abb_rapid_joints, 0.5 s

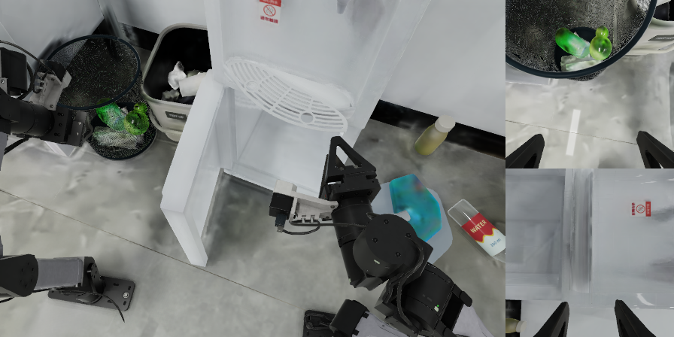R joints 62 42 71 -29 45 -90, 202 -178 456, 96 29 -2, 2 2 100, 46. L joints 12 76 98 -84 6 12, 275 350 302, 48 1 -88, -3 -100 -2, 92. Camera -98 -93 939, 47 6 -88, 15 -99 1
T_ROB_R: MoveAbsJ [61.9,42.1,70.7,-28.7,45.5,-90.4], vmax, fine, tool0;
T_ROB_R: g_MoveTo 45.8;
T_ROB_L: MoveAbsJ [11.7,75.9,98.2,-83.6,6.0,12.1], vmax, fine, tool0;
T_ROB_L: g_MoveTo 92.0;

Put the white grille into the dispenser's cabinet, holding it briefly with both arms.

T_ROB_R: MoveAbsJ [61.2,42.3,70.6,-27.2,44.2,-90.8], vmax, fine, tool0;
T_ROB_R: g_MoveTo 45.6;
T_ROB_L: MoveAbsJ [11.7,75.7,98.2,-83.4,6.7,12.8], vmax, fine, tool0;
T_ROB_L: g_MoveTo 91.4;
